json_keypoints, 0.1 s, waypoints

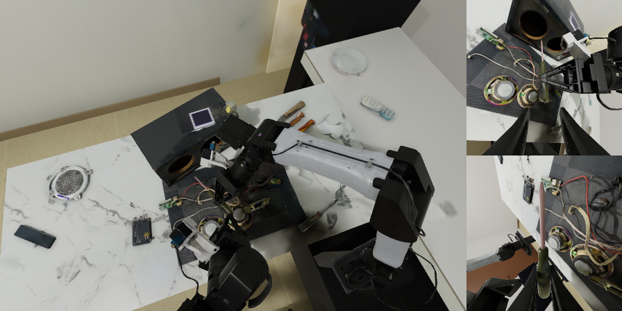R 309 16 127, -26 70 -66, 18 -63 -75, 19. L 239 31 171, 71 -30 -64, 26 -74 63, 46. Camera 171 40 720, 37 -17 -91, -41 -91 0
{"right": {"points": [340.1, -68.8, 206.7, 304.9, 28.1, 142.3, 312.2, 3.1, 112.7]}, "left": {"points": [153.6, 66.6, 247.4, 247.3, 6.7, 191.4, 230.2, 55.7, 149.8]}}

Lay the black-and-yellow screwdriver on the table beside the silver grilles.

{"right": {"points": [340.2, -67.3, 211.5, 306.9, 24.4, 140.8, 310.9, 12.0, 125.7]}, "left": {"points": [154.2, 68.0, 247.2, 247.9, 8.6, 190.9, 231.1, 56.6, 150.0]}}
